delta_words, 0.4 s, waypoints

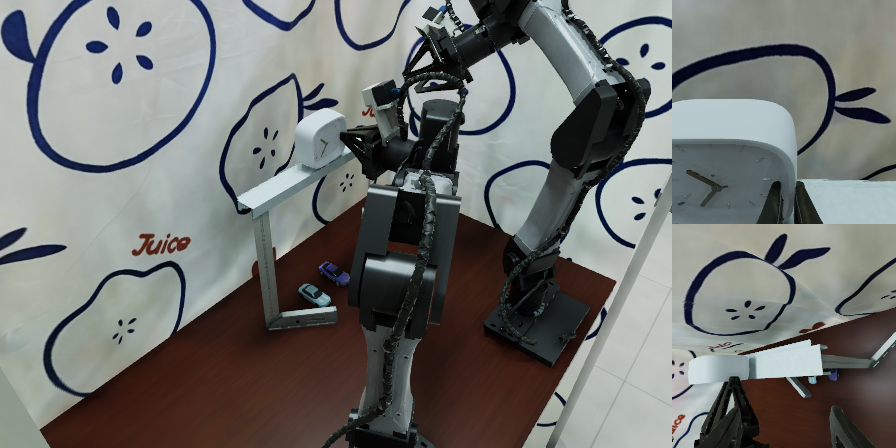R 144 349 894, -82 56 5, 50 69 53, 55. L 21 404 783, -77 2 64, 64 -3 77, 10. Camera 743, 0 60 80, 100 0 0

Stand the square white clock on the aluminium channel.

R right 0 tipaway 0 open 1 L open 28
